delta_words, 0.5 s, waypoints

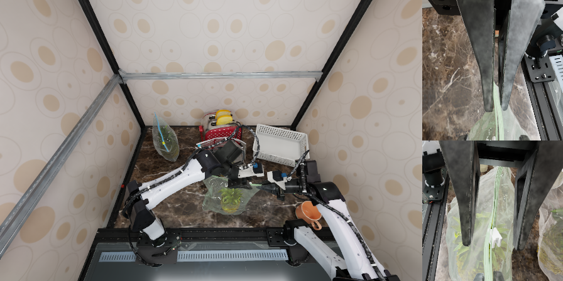R 203 623 275, -91 38 15, 13 -9 99, 8. L 157 614 284, 73 67 -11, -16 1 -99, 35. Camera 886, 0 77 64, 100 0 0

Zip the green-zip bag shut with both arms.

R right 0 close 8 L left 8 away 1 tipaway 0 close 29
